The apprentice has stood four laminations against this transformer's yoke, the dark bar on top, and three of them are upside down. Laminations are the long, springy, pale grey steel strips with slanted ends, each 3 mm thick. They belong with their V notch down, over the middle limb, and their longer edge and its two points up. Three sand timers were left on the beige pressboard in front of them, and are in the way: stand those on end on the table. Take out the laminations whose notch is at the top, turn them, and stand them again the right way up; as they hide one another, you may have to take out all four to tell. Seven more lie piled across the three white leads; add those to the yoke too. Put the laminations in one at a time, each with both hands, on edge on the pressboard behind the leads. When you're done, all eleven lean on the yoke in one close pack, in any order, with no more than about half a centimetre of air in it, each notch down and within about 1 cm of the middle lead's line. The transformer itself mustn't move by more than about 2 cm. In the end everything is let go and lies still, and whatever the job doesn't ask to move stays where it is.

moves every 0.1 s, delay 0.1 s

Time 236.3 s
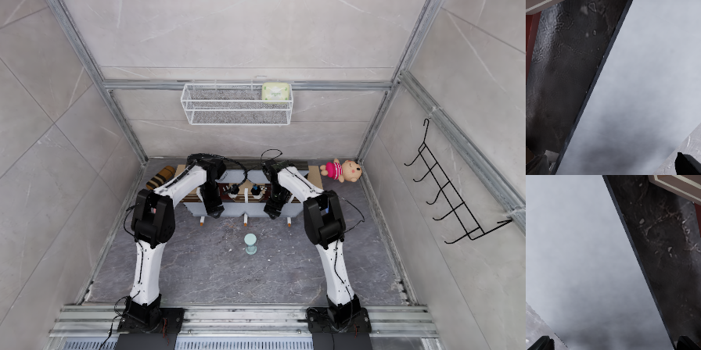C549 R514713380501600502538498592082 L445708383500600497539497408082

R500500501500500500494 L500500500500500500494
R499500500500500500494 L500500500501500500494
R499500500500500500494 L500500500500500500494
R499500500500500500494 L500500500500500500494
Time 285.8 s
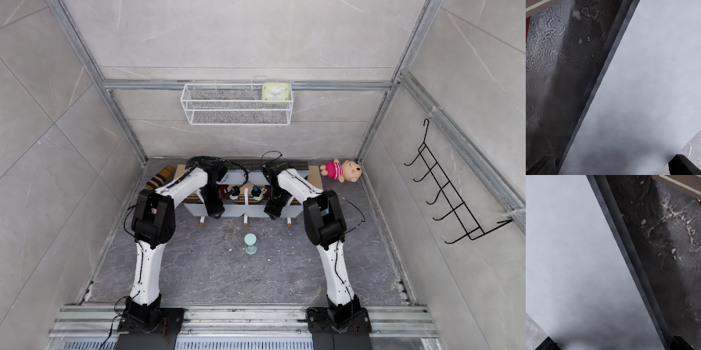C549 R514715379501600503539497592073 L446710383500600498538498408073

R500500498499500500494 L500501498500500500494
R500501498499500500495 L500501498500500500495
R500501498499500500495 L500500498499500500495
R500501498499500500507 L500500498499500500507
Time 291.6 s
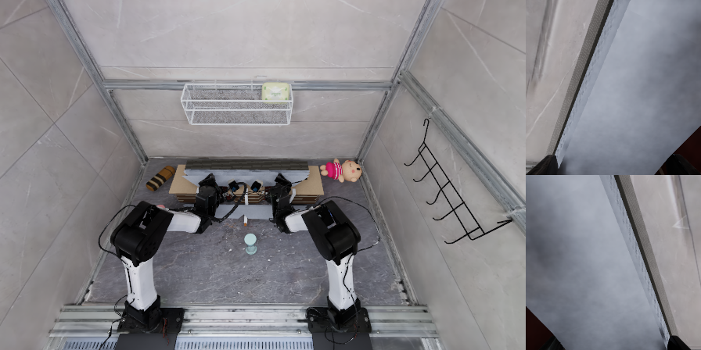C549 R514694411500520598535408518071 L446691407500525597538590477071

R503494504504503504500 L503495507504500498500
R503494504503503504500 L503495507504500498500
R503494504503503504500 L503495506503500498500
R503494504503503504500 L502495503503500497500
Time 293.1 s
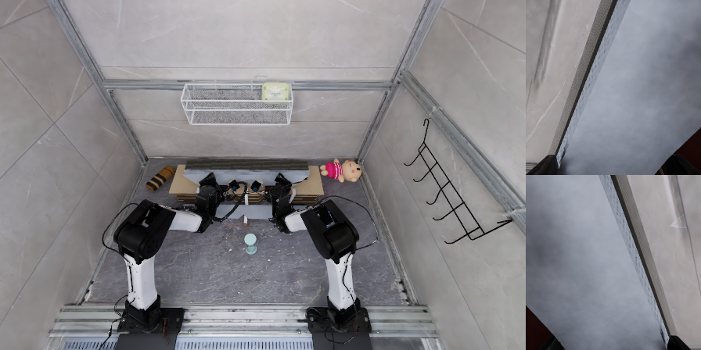C549 R515694412501518598535408517071 L446691409500523597538590479071

R501495501502501503500 L501496500
R501495501501501503500 L501496500
R500495501501501503500 L501496500
R501496501501501503500 L500496500
R501496501501501503500 L500496501
R500496501501501503500 L500497500
R500496501 L501497500
R500496501501500502519 L500497500501500499519
R500496501501500502519 L500497500501500499519
R500497500501498491511 L498499500500500509511
R499497500501496481500 L496504499499501520500
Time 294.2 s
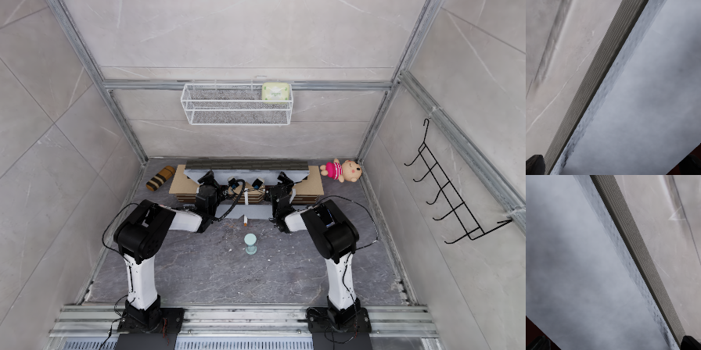C549 R515694412502518598545412515089 L447690409503520598546586481089

R499497497501495478500 L495505497498501523500
R499498495501495477500 L495505495498501523500
R499497491500496480500 L495506491497501521500
R499498487500496482500 L494506487497500519500
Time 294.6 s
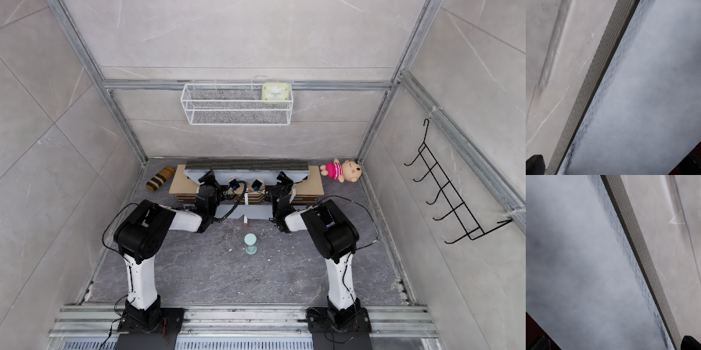C549 R515694412502518598537409516089 L447689409503520598539590481089

R502499484498496481500 L493507483495500519500
R503497481496496480500 L493505481493500520500
R503491479490496480500 L491499479487500519500
R504490477483497481500 L489499477480499519500
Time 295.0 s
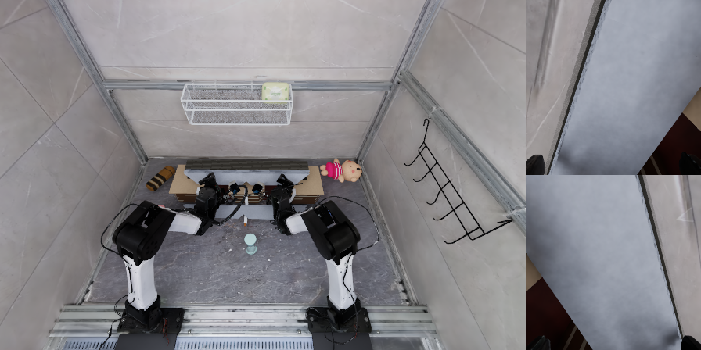C549 R517695409503522597531407520089 L447690406504524597533591476089

R504494475477498484500 L487504475474498517500
R503501475473499486500 L488510474470497515500
R502506474470499489500 L489516472467497513500
R503511470468498490500 L489520468465498512500
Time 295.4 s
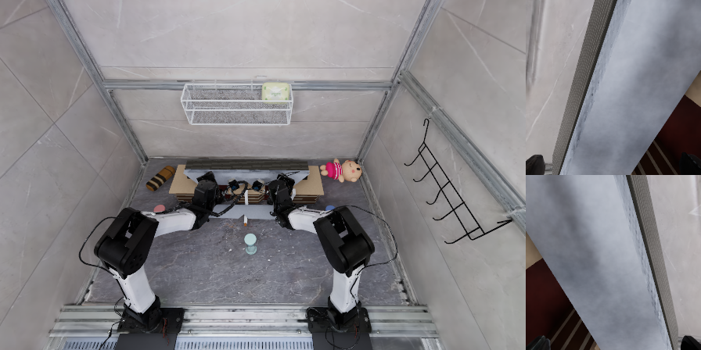C549 R517692405505538592530411535089 L446687403502539592532587462089

R504512466467497491500 L488520464464498511500
R503511464467496493500 L488519462464499510500
R502509463467495494500 L489516460464500509500
R502507463467495495500 L489514459464501509500
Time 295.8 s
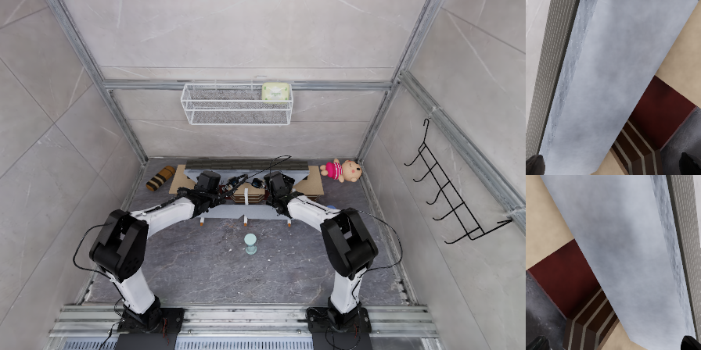C549 R517694399508564577535426557089 L446688399499565576537571440089

R502508462467494495500 L488515458464502509500
R502513461465494495500 L487519457463503509500
R504520460464494495500 L487526455461503509500
R505521459465493495500 L485528455462504509500
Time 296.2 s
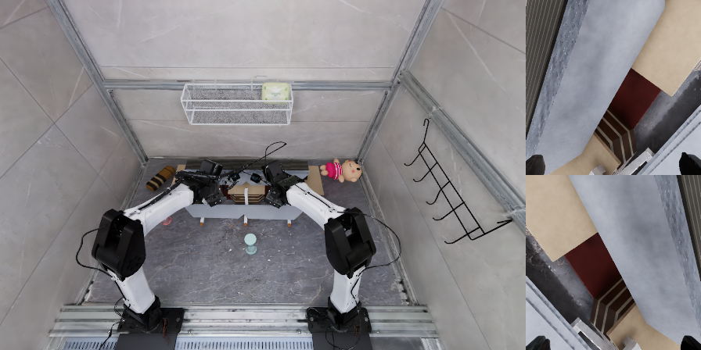C549 R515691394506578562541441570089 L448685394501579561541555428089

R505518462471492495500 L484524459468504509500
R503513465474491496500 L484519461472505509500
R501510469476490497500 L486515464474506508500
R500508472478490498500 L488512468476506507500
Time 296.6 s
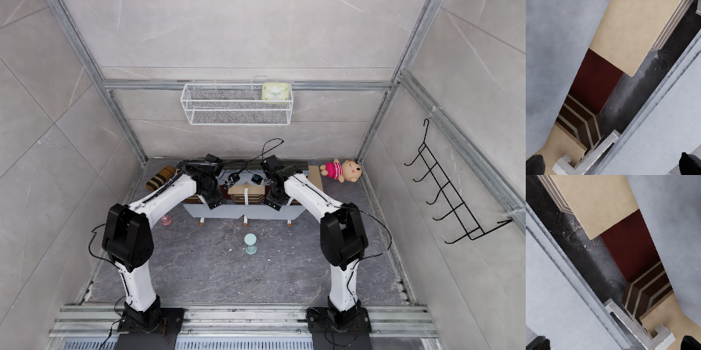C549 R515694387506591541545460580089 L448689389501592539544535417089

R498508475480489499500 L490511471478507506500
R496507476481489500500 L491511472479508505500
R496506479484488500500 L491510474482508506500
R499506480488488499500 L489509476485508507500
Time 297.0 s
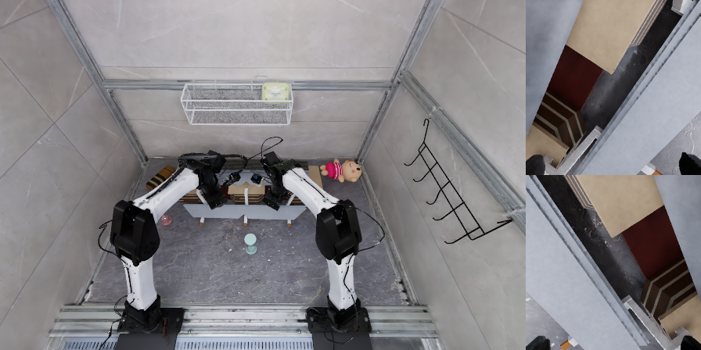C549 R514695385503595531547471583089 L449689387504596529546524415089

R501505481490488498500 L487509478488509507500
R502504483492488497500 L486508480490509508500
R502504485493488497500 L486507482491509508500
R502503486494488497500 L487507482492509508500
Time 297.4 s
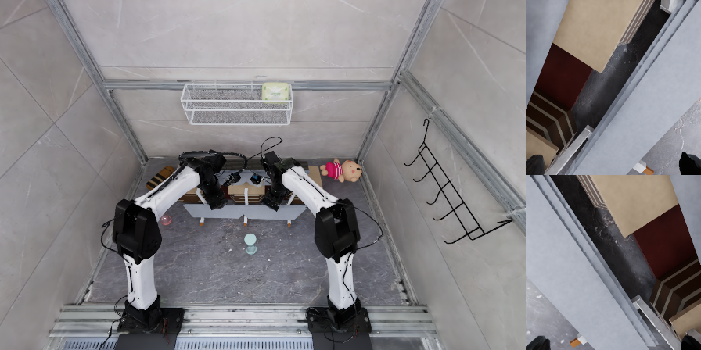C549 R514695383502596527547476585089 L449690385505597524547520414089

R501503489495488497500 L488506484492509508500
R501502492496489497500 L490505487494508507500
R501501495498490497500 L492504490495507505500
R500500497499492498500 L495502495498505504500
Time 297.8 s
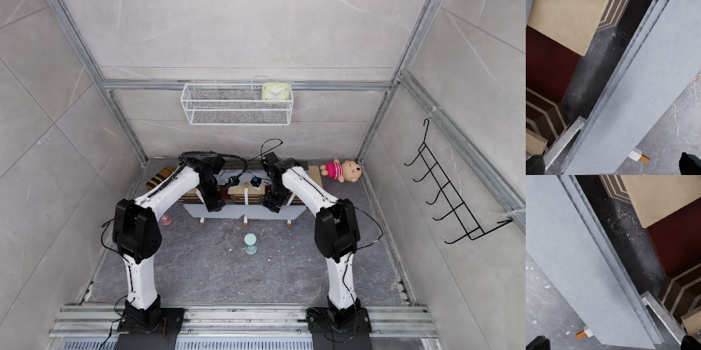C549 R514696380502597522542479588089 L447691382502598518541516410089

R500500499500495499500 L497501498499503502500
R499500500500497500500
hold
hold
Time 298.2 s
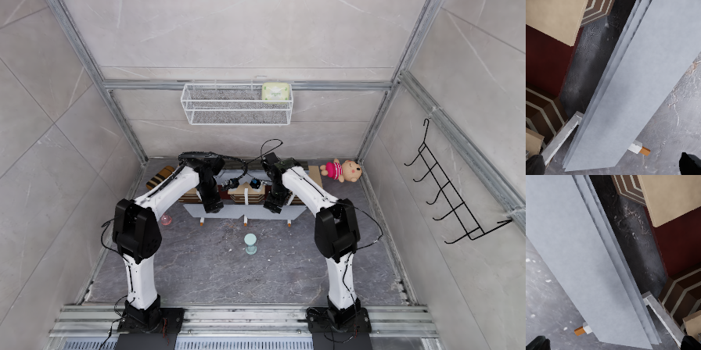C549 R514696380502598522537479590089 L446691381500599517538516409089

hold
hold
R498515498497500500500 L499515500496501500500
R496527496493500500500 L497528499493502500500
R496529496493500500500 L497528499493503500500
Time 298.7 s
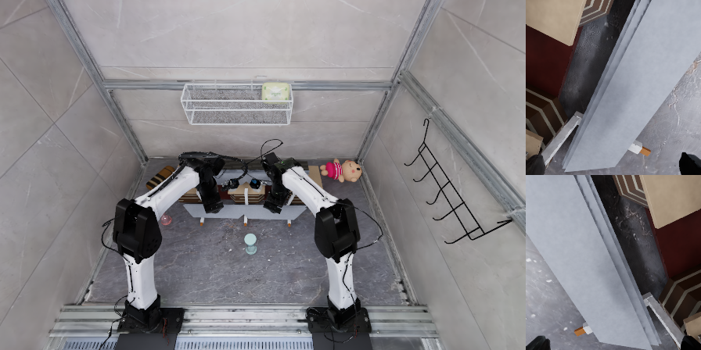C549 R514697379501598521537480591089 L446694382499599515537514408089

R496534495491500499500 L497529498492503499500
R497530495492500500500 L500524497493504498500
R497527495492500500500 L501523497493503498500
R498521496494500500500 L501518497494503498500
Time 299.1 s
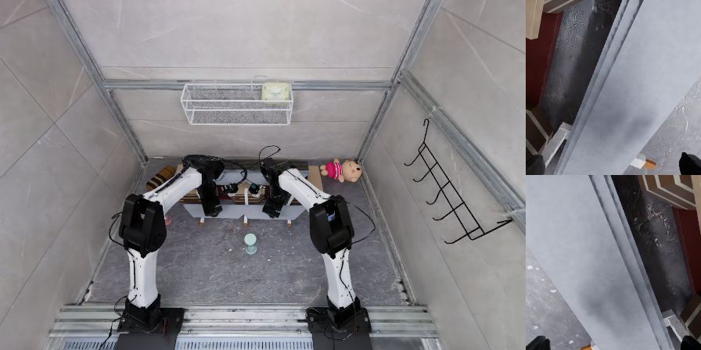C549 R513705378502599513537487592089 L444701382498600508536508407089

R499519497495500500500 L502516496495502498500
R499516497495500500500 L502513497495502498500
R500516498495500500500 L502512497495501498500
R500517498495500499500 L502513497495501498500
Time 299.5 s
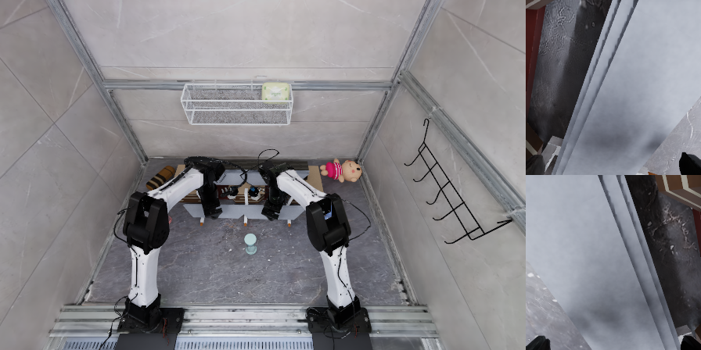C549 R512709377502600509537491593089 L443706382498600504534504406089

R500515499496500500500 L503510498496501498500
R500512500496500500500 L504508498496501498500
R500511501496501501500 L504507499496501498500
R500509502497501501500 L504505499497501498500
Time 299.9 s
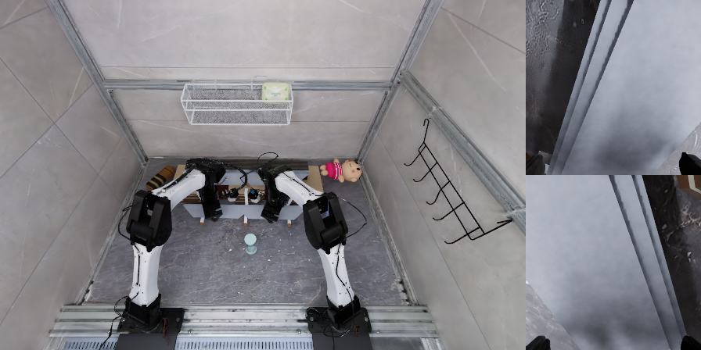C549 R512714376502600504536495593089 L443710382498600500534501406089

R500506502 L503502498497500498500
R500502502 L503499497498500498500
R500502502 L503498497
R500502502 L503498497
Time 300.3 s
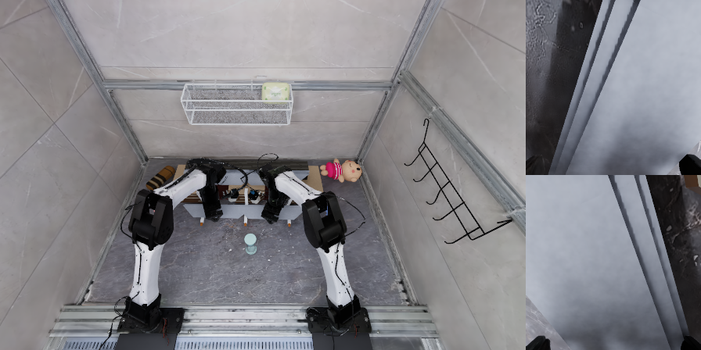C549 R512715376502600503537496593089 L443711382498600499533500406089

R500502502 L503498497
R500502501 L502499498
R501502500 L502499499
R501502500
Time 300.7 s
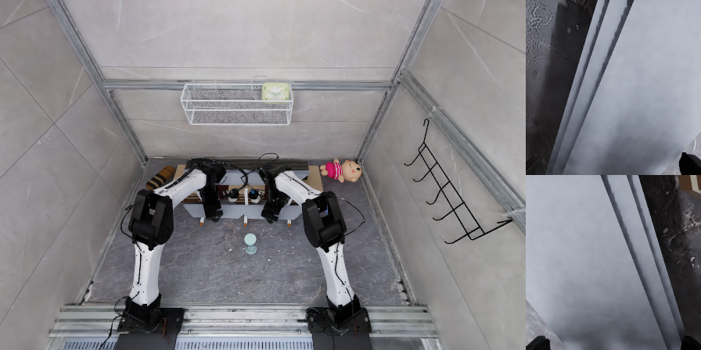C549 R512715377501600503537497593089 L444711381500600498533498406089

R501502500
R501502499
R501502499
R501502499
R501502499
R501502499
hold
hold
R501502499
R501502499
R501502499
R501502499
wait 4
R501501499499500499495 L500500500500500500495
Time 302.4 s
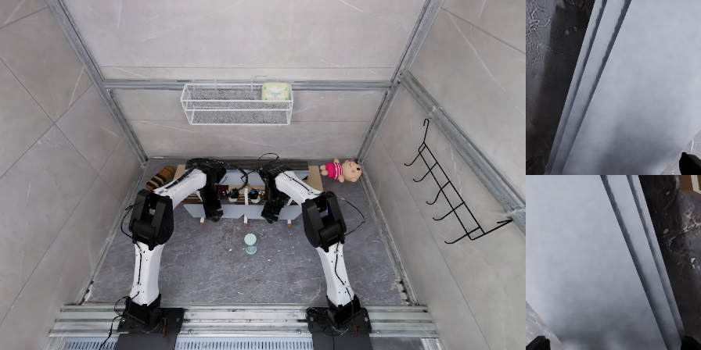C549 R512715377501600503537497593089 L444711381500600497533498406089

R501501499499500499495 L500500500500500500495
R500501499499500499494 L500500500500500500494
R500501498499500499494 L500500499500500500494
R500501497498500499494 L500500499500500500494
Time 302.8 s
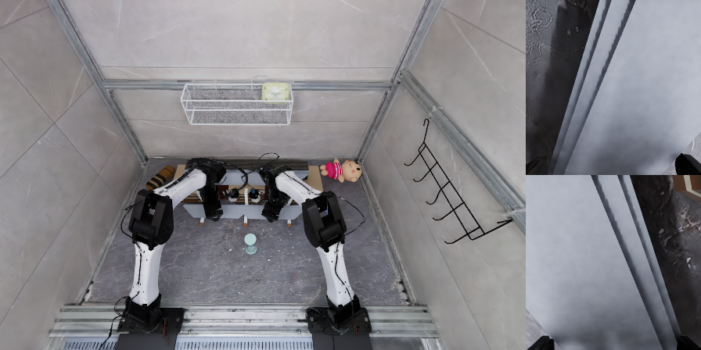C549 R512715378501600504537496593081 L444711381500600498533498406081

R499500496498499500494 L500500499500500500494
R499500495498499500494 L500500499500500500494
R499500495498499500494 L500500499500500500494
R499500495497500500494 L500500499500500500494
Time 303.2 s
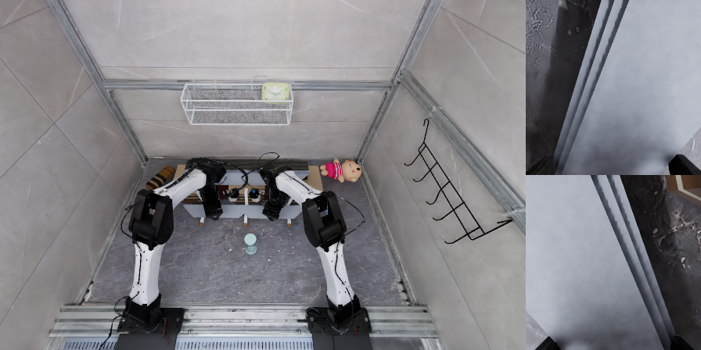C549 R512715378501600505537495593073 L444711382500600498533498406073

R500500495497500500494 L500500499499500500494
R500500495498500500494 L500500498499500500494
R500500495498500500495 L500500499499500500495
R500500495498500500495 L500500499499500500495
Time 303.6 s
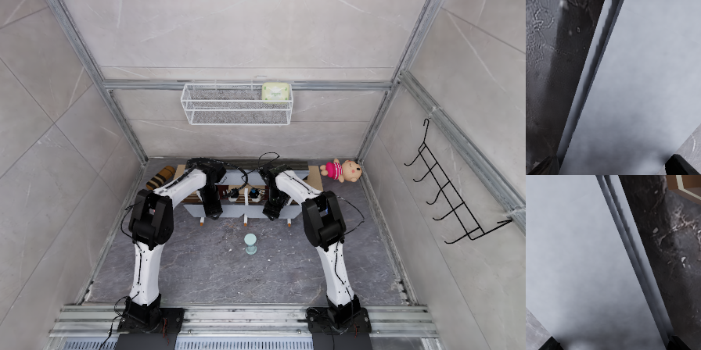C549 R512715378502600504537495593071 L444711382500600498533498406070

R500500495498500500507 L500500499499500500507
R500500496
R500500496
R500500496
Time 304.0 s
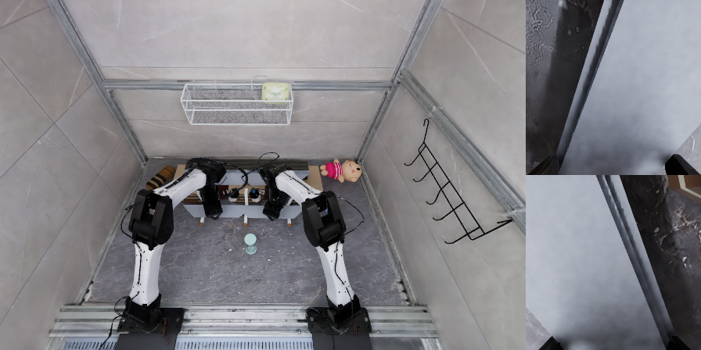C549 R512715378502600504537496593071 L444711381500600498533498406070

R500500496
R500500497
R500500497
R500500497
R499499497 L500499500
R500498497 L500498500501500500500
R499487497503500500500 L500487500504500500500
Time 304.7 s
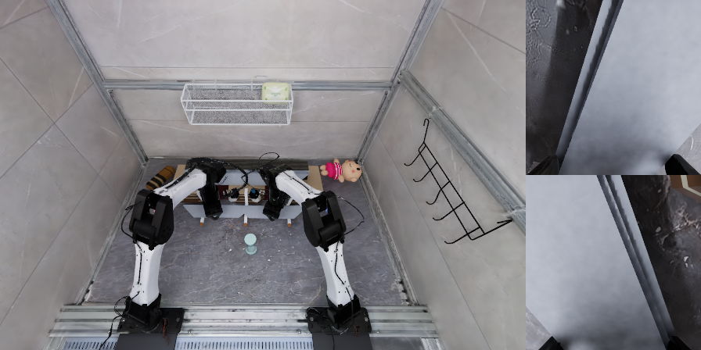C549 R512715378502600503537496593071 L444711381500600497533497406070

R498476497506500501500 L501476499508500499500
R499459497513501501500 L502459498515499499500
R499442499520501501500 L503442499521498498500
R501425510529502502500 L505427509529496498500
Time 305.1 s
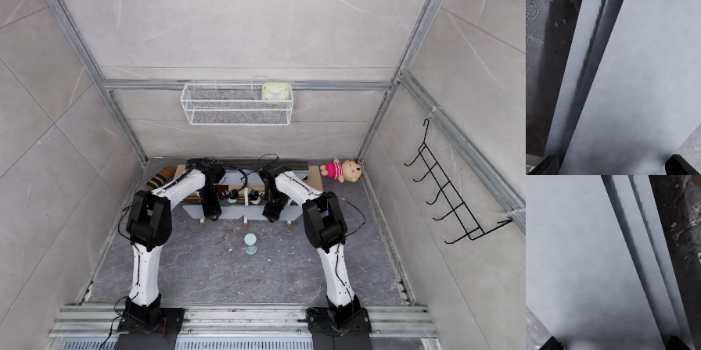C549 R512712373502600503536496593070 L444706377500600499532499405070

R503414524536503503500 L507422518534494497500
R502433527530503503500 L506445519527493497500
R500440530531504503500 L506452523528492496500
R498444533532504504500 L507454526529491495500
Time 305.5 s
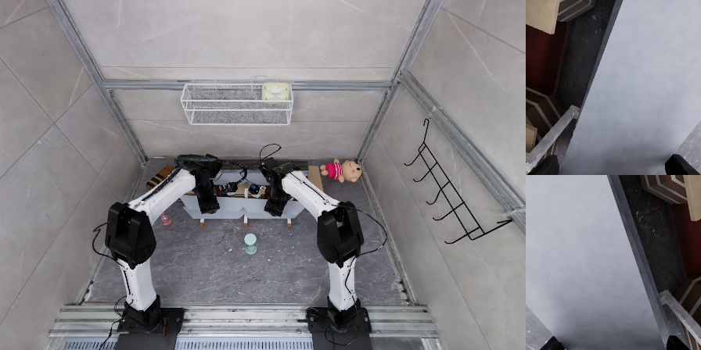C549 R514696375502597523535478591069 L445689378501598520531519407070

R497441538537505505500 L507451532533490494500
R496434544541505507500 L508444538538490492500
R495434549544506508500 L507445544540490490500
R494437552544506509500 L507448548541490489500
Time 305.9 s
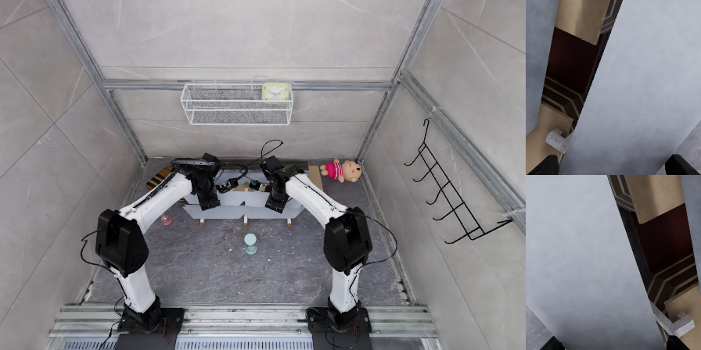C549 R514689381502591542534460585069 L446682382500592540532538413070

R494439553545507510500 L508449551542491488500
R494437554546507512500 L508447552544491487500
R494439545540507512500 L508448544538491487500
R494436544541507513500 L507444542540492486500
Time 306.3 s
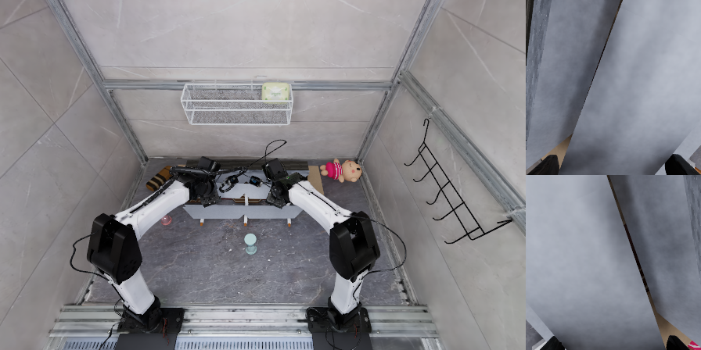C549 R514688390502579562534441574069 L446681390500581558533555423070

R495434544543508514500 L507441543543492485500
R495437537538507514500 L507443536538492485500
R496436537540508515500 L507442537540493484500
R496434532536507515500 L507440532535493484500
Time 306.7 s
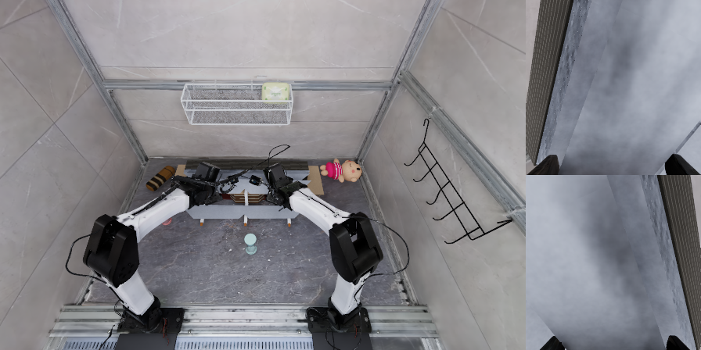C549 R514687396501566575534429562069 L446681395500570572533568434070

R497435532539507516500 L506442532539493483500
R498434534543507516500 L505440533543494483500
R500435536547507517500 L503441535547494482500
R501436536548507516500 L503441535548495483500
